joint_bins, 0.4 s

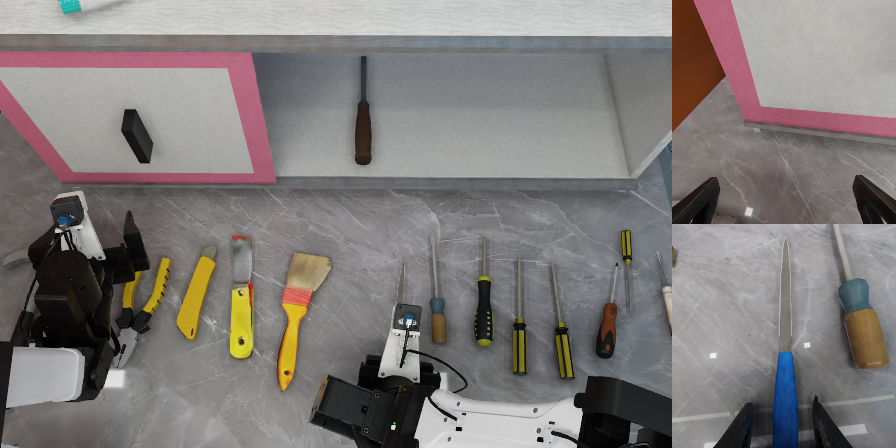R joints 71 94 39 -23 37 74, 184 -84 14, 62 -6 -78, -12 -99 -2, 43. L joints -1 90 15 58 -13 -2, 361 339 84, 92 22 -34, 20 -98 -8, 96. Camera -1 -9 879, 42 1 -91, 0 -100 -1

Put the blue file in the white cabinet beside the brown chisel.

128 129 129 128 128 128 117 128 128 128 128 128 128 255
